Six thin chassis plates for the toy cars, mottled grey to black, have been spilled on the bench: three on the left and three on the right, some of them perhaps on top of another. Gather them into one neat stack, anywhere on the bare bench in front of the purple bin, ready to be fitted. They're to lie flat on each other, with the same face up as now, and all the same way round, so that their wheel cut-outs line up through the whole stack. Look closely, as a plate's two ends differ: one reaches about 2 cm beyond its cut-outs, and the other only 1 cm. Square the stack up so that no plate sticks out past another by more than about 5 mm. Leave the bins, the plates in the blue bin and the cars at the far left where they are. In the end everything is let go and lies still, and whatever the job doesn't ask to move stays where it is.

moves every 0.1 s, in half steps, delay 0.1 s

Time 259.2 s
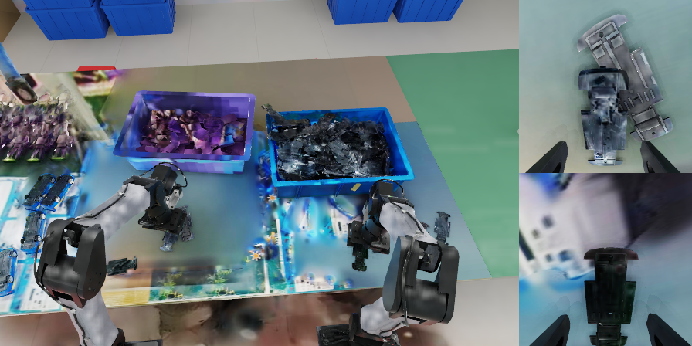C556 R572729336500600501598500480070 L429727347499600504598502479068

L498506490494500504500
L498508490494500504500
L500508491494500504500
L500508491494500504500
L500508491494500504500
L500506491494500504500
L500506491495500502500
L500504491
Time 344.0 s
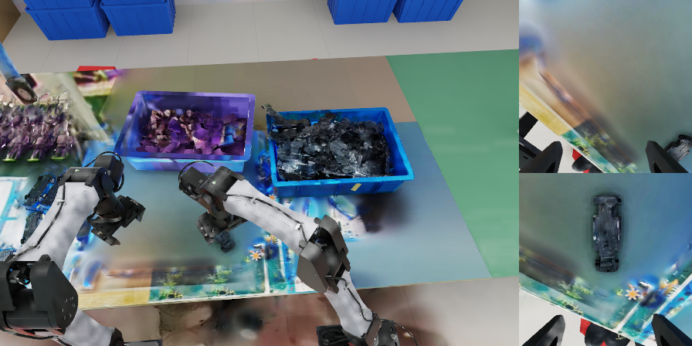C556 R472701337495599509581498559078 L407703339498600497552504585077

R499490506
R497490505
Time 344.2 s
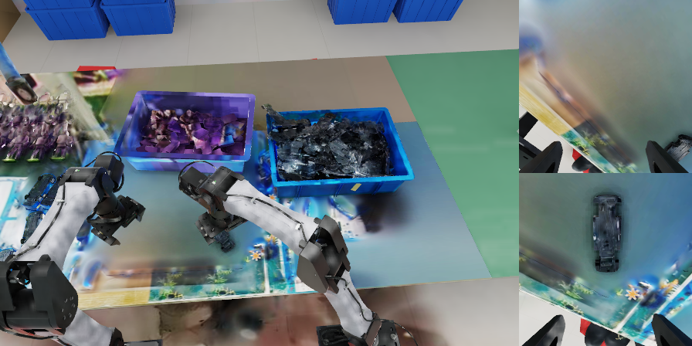C556 R472701337495599509581498559078 L407703339498600497552504585077

done
